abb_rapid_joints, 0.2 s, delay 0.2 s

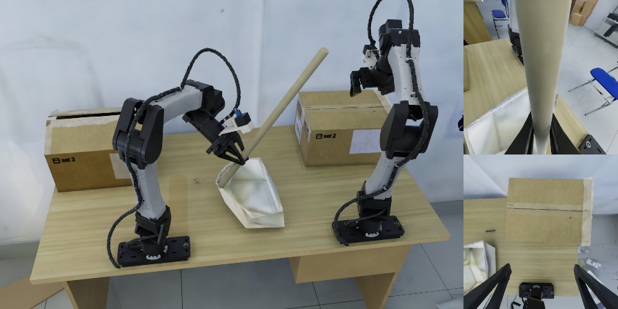R joints -13 77 98 -84 -7 -11, 273 -352 314, 46 1 -89, 0 -100 -2, 93. L joints -36 88 73 -79 57 85, 119 47 225, -52 -66 -54, -83 54 14, 21. Camera -740 186 974, 76 -10 -64, -13 -99 0
T_ROB_R: MoveAbsJ [-12.9,76.6,97.6,-84.2,-6.9,-10.8], vmax, fine, tool0;
T_ROB_R: g_MoveTo 93.2;
T_ROB_L: MoveAbsJ [-36.4,87.6,73.3,-79.3,57.5,84.7], vmax, fine, tool0;
T_ROB_L: g_MoveTo 20.9;

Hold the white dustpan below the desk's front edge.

T_ROB_L: MoveAbsJ [-36.3,86.5,73.7,-78.7,59.6,85.1], vmax, fine, tool0;
T_ROB_L: g_MoveTo 0.0;
